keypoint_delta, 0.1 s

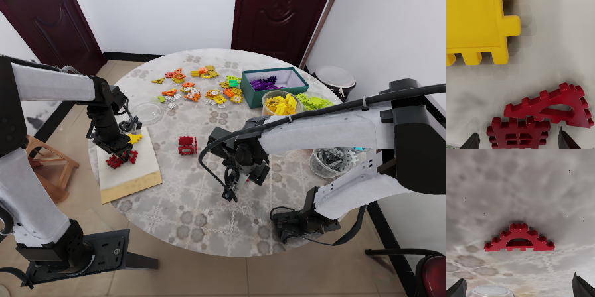R 114 514 285, 17 94 31, -86 -1 51, 90. L -329 536 335, -7 98 -18, 88 -2 -47, 65. Camera 563, 6 81 58, 100 -8 0

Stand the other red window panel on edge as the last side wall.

R500500500504500498496500502 L500509500504500498496500501
